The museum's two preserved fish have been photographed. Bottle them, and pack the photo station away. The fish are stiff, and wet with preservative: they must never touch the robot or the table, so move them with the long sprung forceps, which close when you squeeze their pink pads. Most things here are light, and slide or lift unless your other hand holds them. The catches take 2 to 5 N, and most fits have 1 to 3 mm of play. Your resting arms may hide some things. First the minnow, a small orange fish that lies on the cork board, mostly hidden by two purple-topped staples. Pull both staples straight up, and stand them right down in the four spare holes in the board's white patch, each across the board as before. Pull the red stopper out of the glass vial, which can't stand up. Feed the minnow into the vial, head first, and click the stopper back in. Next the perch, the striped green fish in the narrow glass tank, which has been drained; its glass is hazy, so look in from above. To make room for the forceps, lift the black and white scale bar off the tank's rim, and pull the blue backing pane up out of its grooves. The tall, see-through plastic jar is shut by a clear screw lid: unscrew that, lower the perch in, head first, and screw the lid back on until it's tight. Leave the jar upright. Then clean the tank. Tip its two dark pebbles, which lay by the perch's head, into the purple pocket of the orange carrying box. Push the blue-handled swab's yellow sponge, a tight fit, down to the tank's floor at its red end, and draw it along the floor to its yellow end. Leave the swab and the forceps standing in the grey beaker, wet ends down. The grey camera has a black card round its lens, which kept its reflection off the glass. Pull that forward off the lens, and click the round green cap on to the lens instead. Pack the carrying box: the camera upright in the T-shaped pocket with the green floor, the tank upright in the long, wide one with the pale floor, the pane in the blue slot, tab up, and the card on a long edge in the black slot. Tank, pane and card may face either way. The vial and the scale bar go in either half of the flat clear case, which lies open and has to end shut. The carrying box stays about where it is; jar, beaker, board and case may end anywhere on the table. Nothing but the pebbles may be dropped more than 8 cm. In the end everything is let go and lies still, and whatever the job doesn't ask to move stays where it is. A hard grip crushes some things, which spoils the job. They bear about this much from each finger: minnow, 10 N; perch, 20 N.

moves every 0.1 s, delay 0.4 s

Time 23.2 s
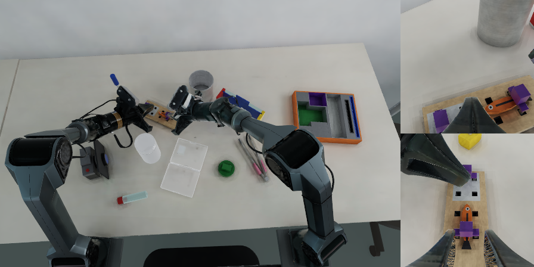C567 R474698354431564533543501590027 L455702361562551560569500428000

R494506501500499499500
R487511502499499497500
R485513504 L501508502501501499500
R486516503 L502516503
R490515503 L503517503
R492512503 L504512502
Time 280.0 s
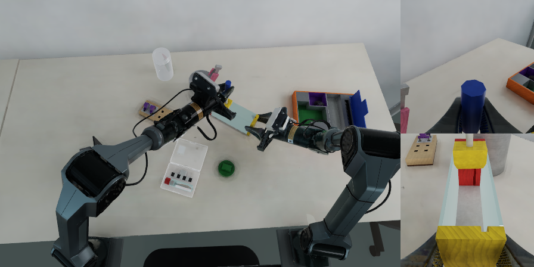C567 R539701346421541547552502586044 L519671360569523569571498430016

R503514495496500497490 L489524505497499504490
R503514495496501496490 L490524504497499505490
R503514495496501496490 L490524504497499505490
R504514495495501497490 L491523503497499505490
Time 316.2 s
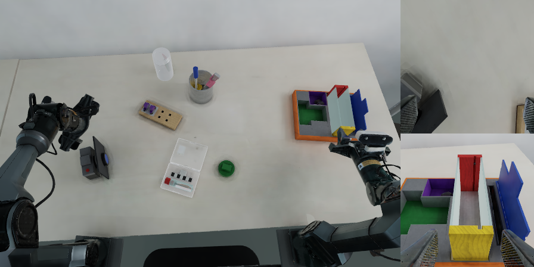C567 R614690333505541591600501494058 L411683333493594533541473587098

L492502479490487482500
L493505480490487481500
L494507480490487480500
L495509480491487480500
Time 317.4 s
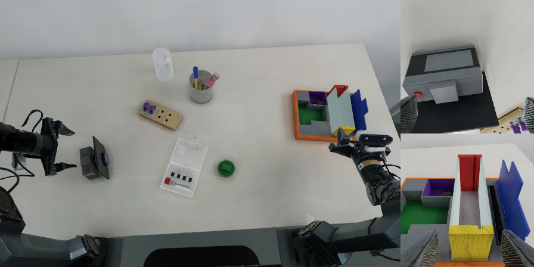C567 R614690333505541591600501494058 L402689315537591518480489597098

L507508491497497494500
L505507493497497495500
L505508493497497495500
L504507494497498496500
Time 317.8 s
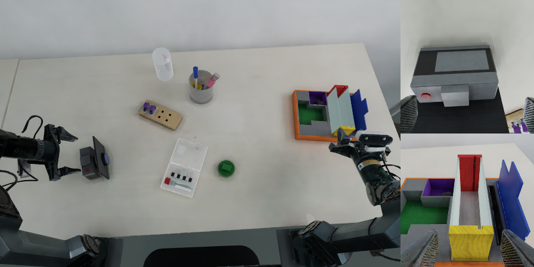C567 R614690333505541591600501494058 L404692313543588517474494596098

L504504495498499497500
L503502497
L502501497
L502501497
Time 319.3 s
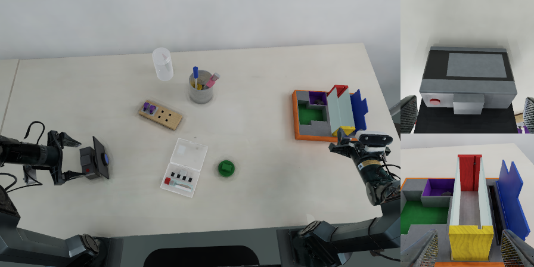C567 R614690333505541591600501494058 L406695310548586516470499595098

L504507501500501499500
L507513502
L507513502
L505514503
L504513504
L503512504
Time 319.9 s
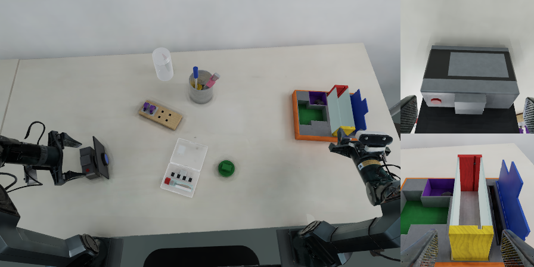C567 R614690333505541591600501494058 L406696310549585516470500595098

L502510504
L501509504
L501509503
L501510503
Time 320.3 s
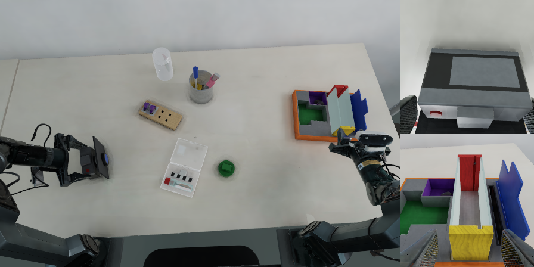C567 R614690333505541591600501494058 L409700310551585515470501595098

L502510503
L501508503
L500505503
L499503502
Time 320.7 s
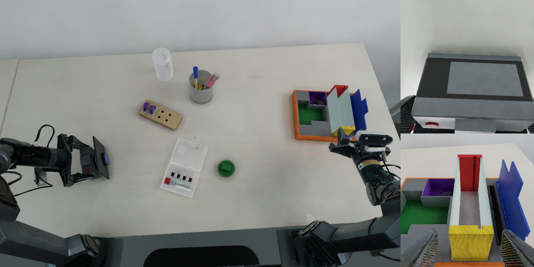C567 R614690333505541591600501494058 L410702311551585515470501595098

L499502502
L499502502501501502460
L499502502501501502460
L499502502501501501460
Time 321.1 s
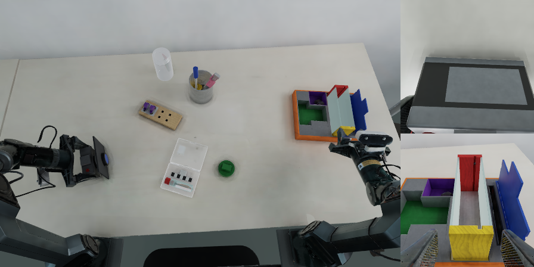C567 R614690333505541591600501494058 L410704311551585515470501595098

L499502502501501501460
L499502501501501501460
L499502501
L499502502
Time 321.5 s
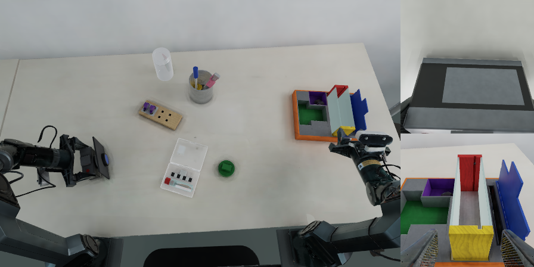C567 R614690333505541591600501494058 L410704311551585516470500595092

L499502501
L499502501
L499502501
L499502501
L499502501
L499501501
R495492501496502496468 L501492501
R490483501493504493468 L502483500500500501490
R478479500491504491482 L513483504500495501490
R470478499490505492500 L524484507501491500490
R467481497489504494500 L531488508501488498490
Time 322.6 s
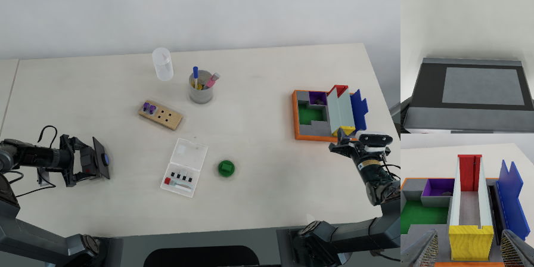C567 R614689333506542591600500494051 L410704311551585516470500596092

R464487498489502497500 L535491508501487498490
R462492500489499499500 L537492508501486498490
R460493502489497500500 L538493507501486499490
R472493503493498500500 L527493506501489499490
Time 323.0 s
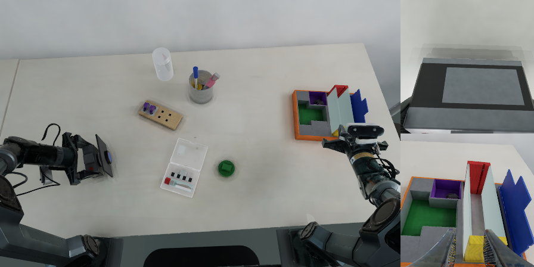C567 R607682333513549586599488492026 L415701312548586517467499594092

R472492506494497500500 L527493506501489499490
R467493509494495500500 L530493507501488499490
R460492511493493500500 L536493507501486498490
R471493509495495500500 L527493507501489498490
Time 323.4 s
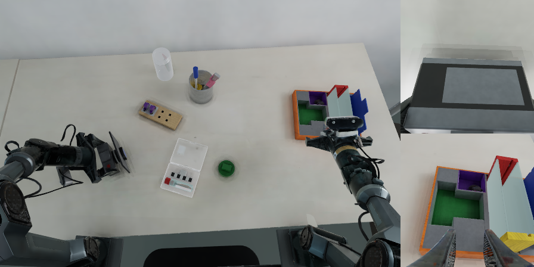C567 R593680333512559579599484497026 L427701314546586523456500590092

R471494509495495500500 L519496508501490498490
R466495511494494499500 L514500509501491498490
R459496513493492499500 L515502509501491498490
R470497511495494499500 L511501507501493498490
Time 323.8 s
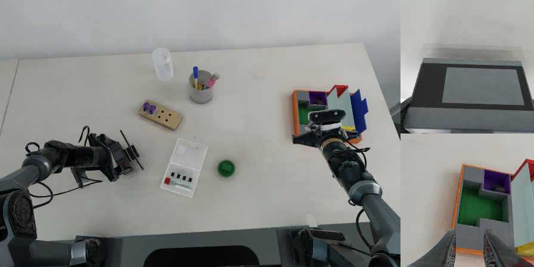C567 R582679334508566575598483505026 L437701315543586527447500585092

R469499510495494499500 L506501505501496498490
R465499510494494499500 L502502504
R458499511494493499500 L501502504
R468499509495495500500 L501500503
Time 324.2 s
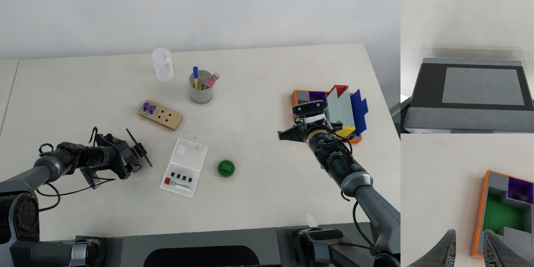C567 R571677337503570572598482513026 L442702317541586531440500580092

R468500507496495500500 L501500502500499500490
R464500507495494499500 L500503500
R457500507495493499500 L499505499
R467500506496495499500 L499505499
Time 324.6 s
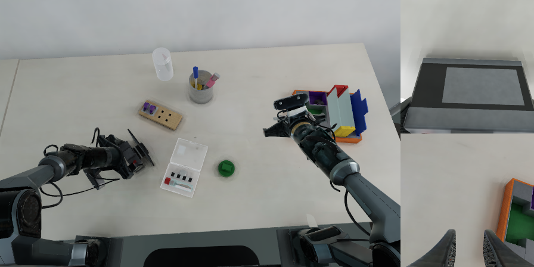C567 R560677340498574568596482522026 L443704318541585532438500578092

R467500505497495499500 L500504498
R463501504497495499500 L499504498
R456501504496494500500 L499504498
R467500503497496500500 L499504498
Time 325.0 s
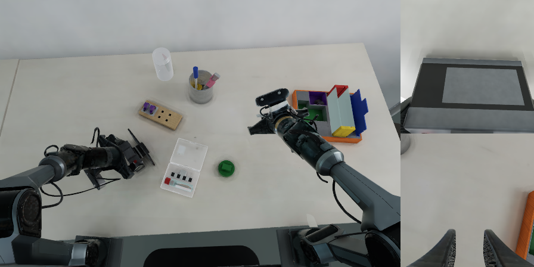C567 R548677341494577564594482530026 L443704318541585533437500578092

R467501501497496500500 L499504498
R462501500497495500500 L499504498
R455501499497494500500 L499504498
R466501499497496500500 L499504498
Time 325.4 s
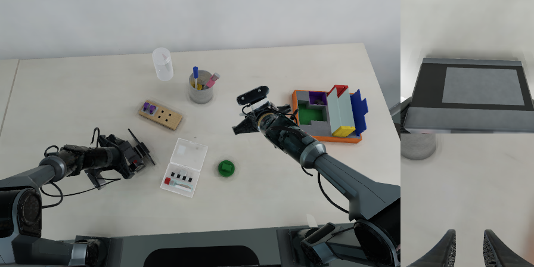C567 R537678342491579561592482536026 L444704318542585533437500578092

R467501498497497500500 L499504498
R463502496497496500500 L499504498
R456502495497495500500 L499504498
R466502495498497501500 L499504498
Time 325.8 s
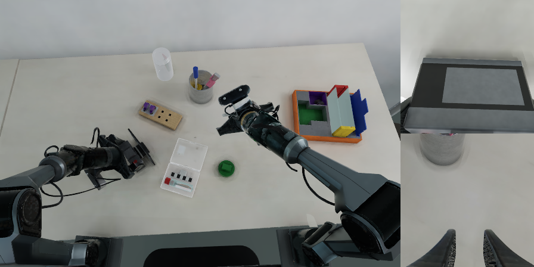C567 R525678342488581558589483543026 L444704318542585533437500578092

R466501493498497501500 L499504498
R463502492497497501500 L499504498
R457502490497496501500 L499504498
R467501492498497501500 L499504498
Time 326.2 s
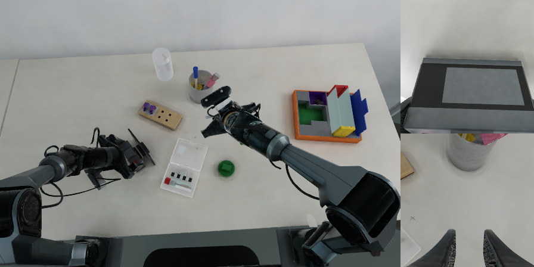C567 R513679340485582555586484548026 L444704318542585533437500578092

R467501489498497501500 L499504498
R464501487497497501500 L499504498
R459502485497497501500 L499504498
R468502488498498501500 L499504498
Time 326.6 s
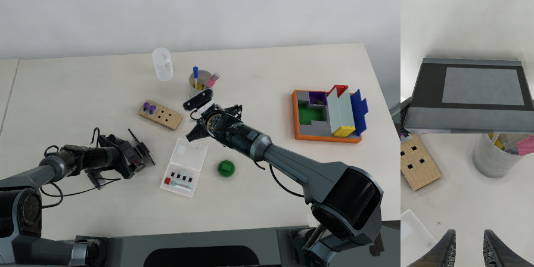C567 R502680337482583552584486552026 L444704318542585533437500578092

R469502486498498502500 L499504498
R466501484497498502500 L499504498
R460501481497498502500 L499504498
R468500484497498502500 L499504498
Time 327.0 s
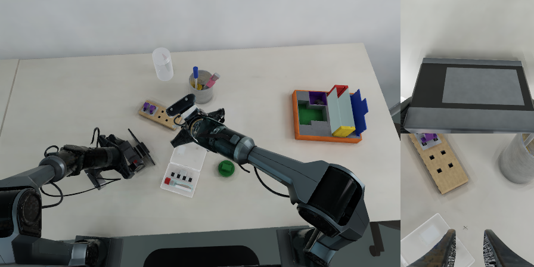C567 R491680333479584549582488556026 L444704318542585533437500578092

R470501482497498502500 L499504498
R468501480497498502500 L499504498
R467501479497498502500 L499504498
R470500480497498502500 L499504498
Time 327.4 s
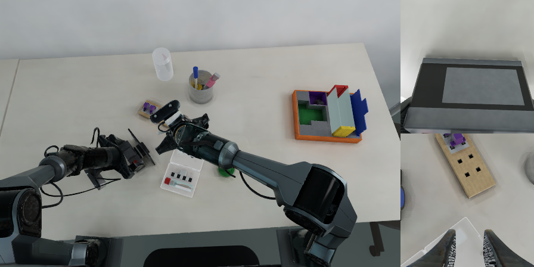C567 R480681328476585547581491558026 L444704318542585533437500578092

R475501483498499502500 L499504498
R480502486498500502500 L499504498
R483503488 L499504498
R485503489498500501500 L499504498
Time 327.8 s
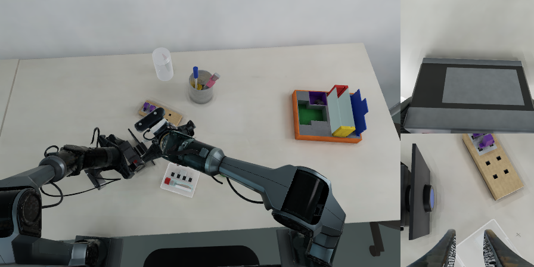C567 R471681322473586543579494561026 L444704318542585533437500578092

R487502491 L499504498
R488501492498499501500 L499504498
R489501492 L499504498
R490501492 L499504498
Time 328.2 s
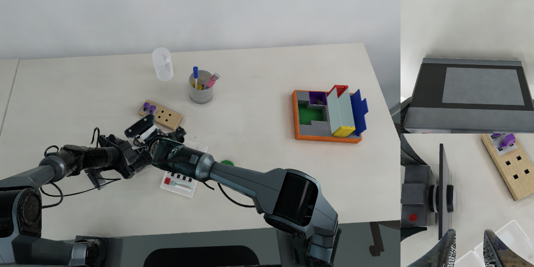C567 R465682318471586542579497561026 L444704318542585533437500578092

R490501492499500501500 L499504498
R491501493 L499504498
R493500495 L499504498
R495500497 L499504498
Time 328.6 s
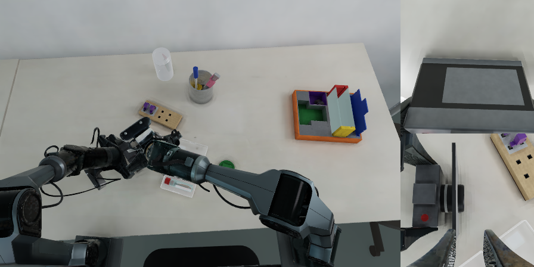C567 R462683316470586540579499562026 L444704318542585533437500578092

R497499497 L499504498
R497499497 L499504498
R497499497 L499504498
R497499497 L499504498
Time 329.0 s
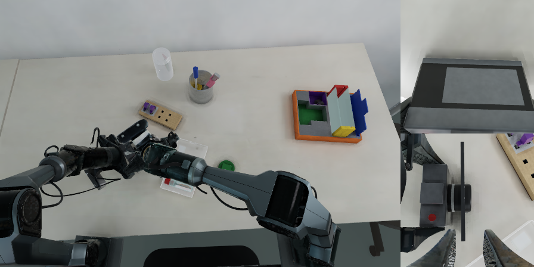C567 R460684314469586540578499562026 L444704318542585533437500578092

R498499498 L499504498
L499504498
L499504498
L499504498
R497509501500498501500 L499504498
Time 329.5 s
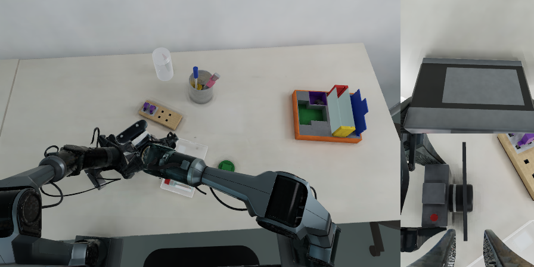C567 R460683314469586540579499562026 L444704318542585533437500578092

R496515502500498502500 L499504498
R496515502500497502500 L499504498
R497516503 L499504498
R497514504 L499504498
R498512506 L499504498
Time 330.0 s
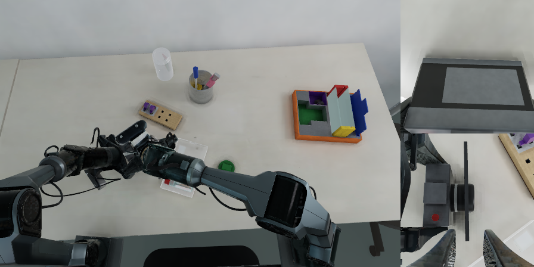C567 R459684314469586539578500562026 L444704318542585533437500578092

R500510506 L499504498
R500509506 L499504498
R500509505 L499504498
R500510505 L499504498
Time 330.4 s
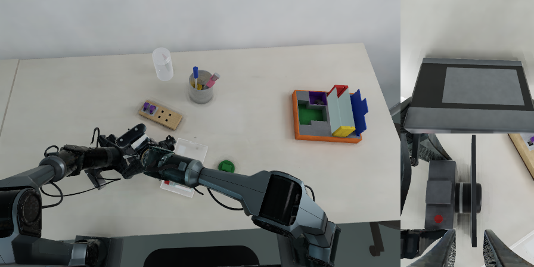C567 R457689313467586538577501564026 L444704318542585533437500578092

R500510506 L499504498
R501508506 L499504498
R502505505 L499504498
R502502505 L499504498
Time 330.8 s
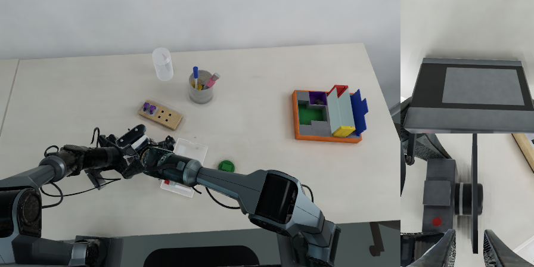C567 R457691314467586538577502564026 L444704318542585533437500578092

R502501504 L499504498
R502501504502500500473 L499504498
R502501504502500500473 L499504498
R502501504501500500488 L499504498
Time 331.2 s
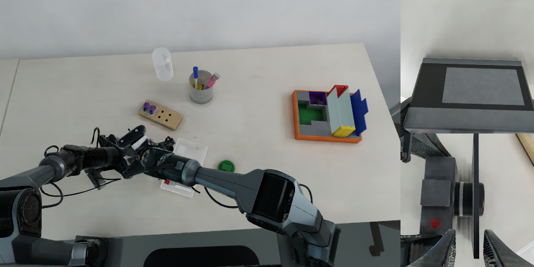C567 R456693314467587538577502564026 L444704318542585533437500578092

R501501502 L499504498
R501500502 L499504498
R501500502 L499504498
R501501502 L499504498
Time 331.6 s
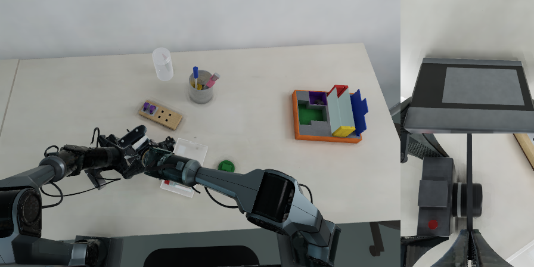C567 R457693315467586538577501564004 L444704318542585533437500578092

R501501502 L499504498
R501500502 L499504498
L499504498
L499504498
L499504498
L499504498
L499504498
R505500503 L499504498
R508501506 L499504497
R512501508 L499504497
R514500510 L499504497
R511500508 L499504497
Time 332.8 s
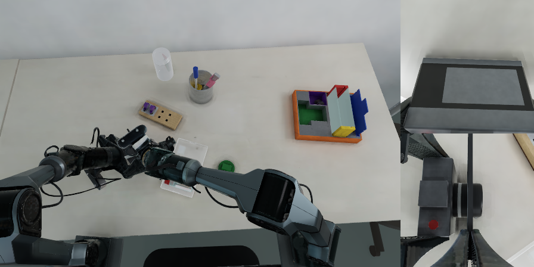C567 R457693315466586539577501564004 L443704318541585534437500577092

R512500509 L499504497
R513500509 L499504497
R513500509 L499504497
R512500507 L499504497
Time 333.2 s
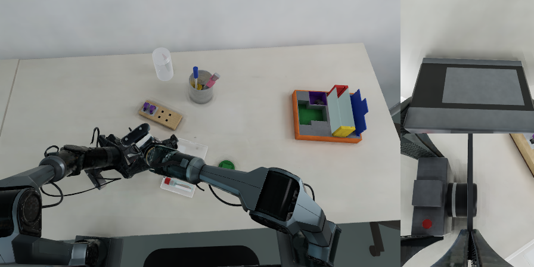C567 R458694316465586538576503565004 L443704318541585534437500577092

R509500502 L499504497
R507500499 L499504497
R505499497 L499504497
R503500495 L499504497
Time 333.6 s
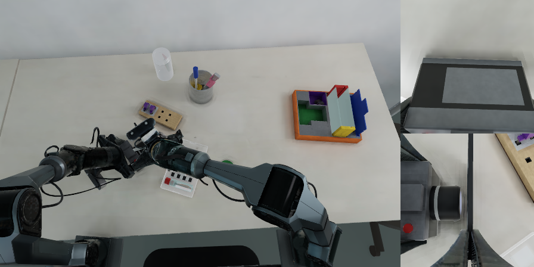C567 R462694321466586539578502563004 L443704318541585534436500577092

R501500494 L499504497
R500500493 L499504497
R500499493 L499504497
R500499493 L499504497
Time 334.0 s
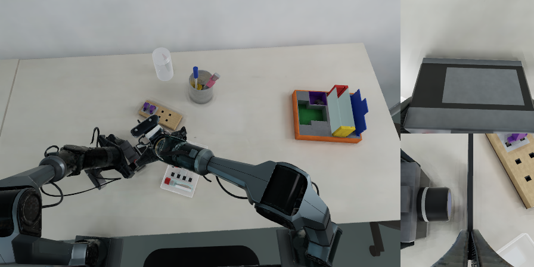C567 R464694323466585540578502563004 L443704318541585534436500577092

R500500494 L499504497
R500500494 L499504497
R500500495 L499504497
R500500496 L499504497
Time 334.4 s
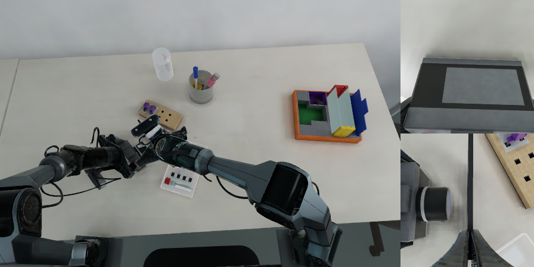C567 R464694323466585540577501563004 L443704318541585534436500577092

R499499497 L499504497
R499499498 L499504497
L499504497
L499504497
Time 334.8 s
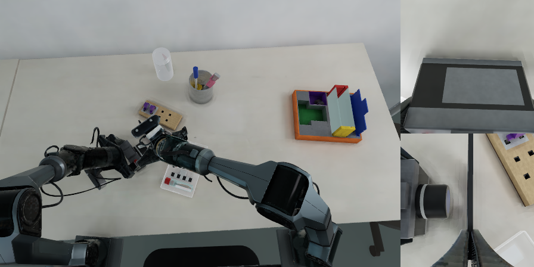C567 R465694322467586539577501563004 L443704318541585534436500577092

L499504497
R499487500 L499504497498501501514
R500475500 L499504497498501501508
R509467507500502501496 L499504497498501501507
R517463516501504502496
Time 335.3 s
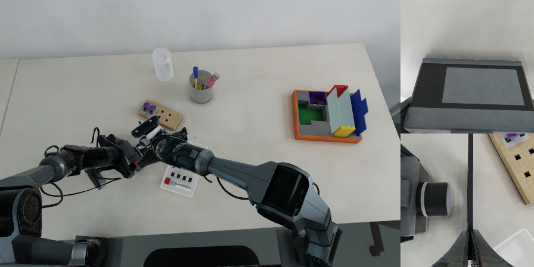C567 R465694322467586539577501563004 L443704318541585534436500577092

R522465521502505502496 L501497500
R527467525502506502496 L499491499
R529468525502507502496 L496486497
R531468525502507503496 L494481497
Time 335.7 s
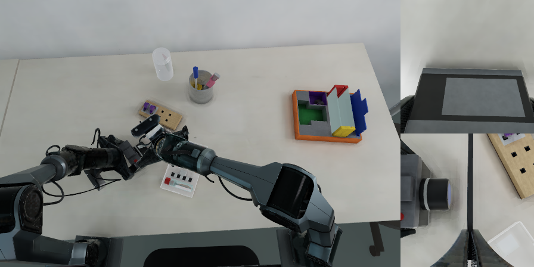C567 R467689321469588537578501563004 L443706317540586532438500578098

R523476519502505502496 L496484498
R530473521502506502496 L493474495
R540467524502508502496 L489462493
R543465525502508503496 L493465496502505500500
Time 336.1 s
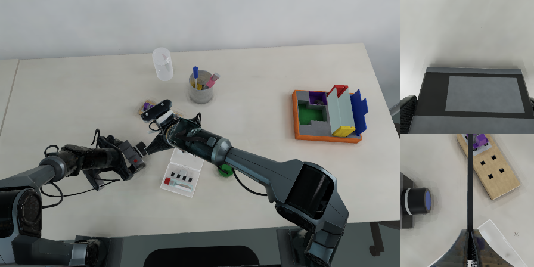C567 R475679327471587540582501557004 L442705316539586531438500578098

R541466524503508503496 L499475499503510502500
R537469521503507503496 L504483501505514503500
R525479514502505502496 L505488502504511502500
R526479513502505502496 L507490503505512503477
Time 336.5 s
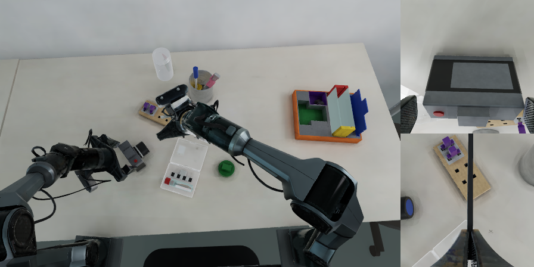C567 R485671334472586542586503551004 L439697314540586531438500578098

R529476514503505502496 L508490504505513503477
R534471517504506502496 L509490505506515503487
R527476514504505502496 L507491504505512502500
R527476513504504502496 L507493504504512503500
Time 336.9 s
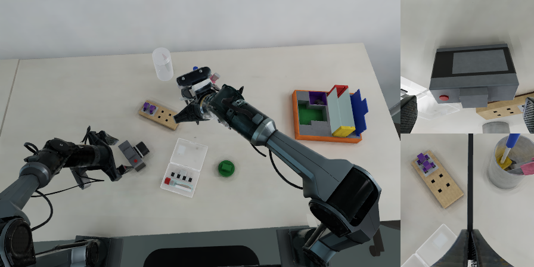C567 R496662339474585545590504544004 L439693314541587529446497584093

R529472514505505503496 L508493504504513503500
R534468515505506503496 L509493504505515503500
R526474513505505502496 L507495503504512502500
R527473512505504502496 L507495503504513502500
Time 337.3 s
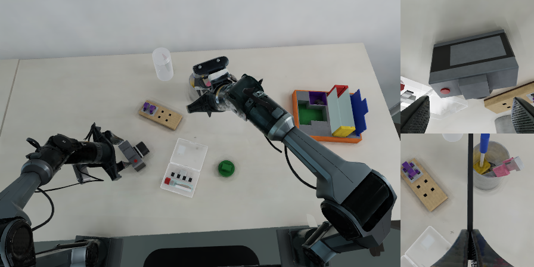C567 R506656343475584548592504539004 L442691315541587528458491590076

R530472512506505502496 L508495504504514503500
R535468512506505503496 L510495504504516504500
R527473511506504502496 L508495503503512503500
R528472510506504502496 L508496503504512502500
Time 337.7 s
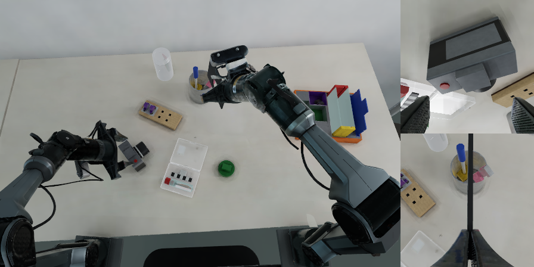C567 R515650346477583551594505534004 L444690316541587526470486594076

R531471509506505502496 L508496503504513502500
R536468509507506502496 L510495504505515503500
R529473508507505501496 L508495503504512502500
R529473507507505501496 L508495503504512502500
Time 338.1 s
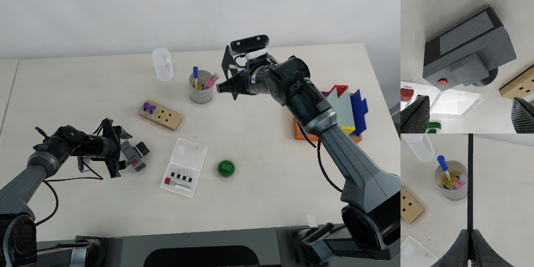C567 R524643348478581555595506530004 L446690316541588523483482597076

R532472507507505501496 L508496503504513503500
R538469507508506501496 L510496504504516503500
R529473506507504500496 L508496503503512502500
R530474505507504500496 L508496503504512502500
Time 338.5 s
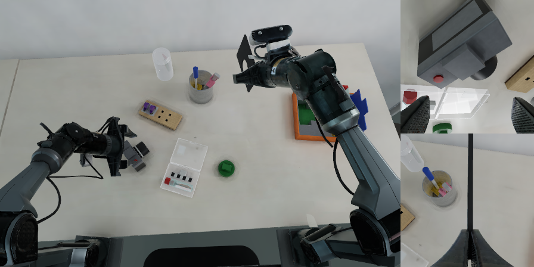C567 R533637350480578559597506525004 L448689317542588522496478597076

R533473504507505499496 L509496503504513502500
R539470504508506499496 L511496504505516503500
R530474504507505500496 L508496503504512502500
R531474503507505499496 L508496503504512502500
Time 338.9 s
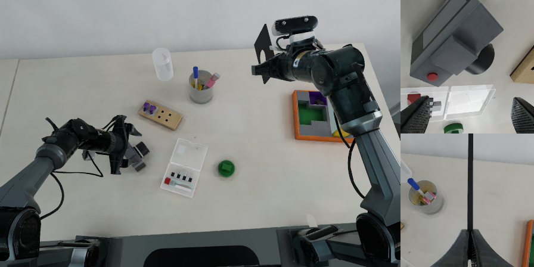C567 R543630352483575564598505520004 L450689318542589519510475596076

R535474502507505498496 L509496503504513502500
R541472501508506498496 L511496503505516503500
R532476501507505498496 L508496502504513502500
R532477501507505498496 L508496502504512502500
